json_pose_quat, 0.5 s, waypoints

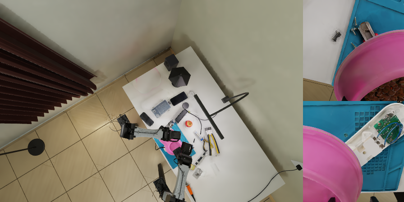R 253 -83 114, -3 -2 -100, 2 -100 2, 37. L 240 110 114, -1 0 -100, 33 -95 0, 12. Camera 207 216 1360, 7 12 -99, 85 -52 -1
{"right": {"position": [0.253, -0.083, 0.114], "rotation": [0.012, 1.000, 0.008, -0.017], "gripper": 0.037}, "left": {"position": [0.240, 0.110, 0.114], "rotation": [0.001, -0.986, -0.165, 0.004], "gripper": 0.012}}

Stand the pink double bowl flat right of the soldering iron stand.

{"right": {"position": [0.257, -0.080, 0.104], "rotation": [0.001, 1.000, 0.008, -0.007], "gripper": 0.036}, "left": {"rotation": [0.001, -0.985, -0.170, 0.005], "gripper": 0.005}}
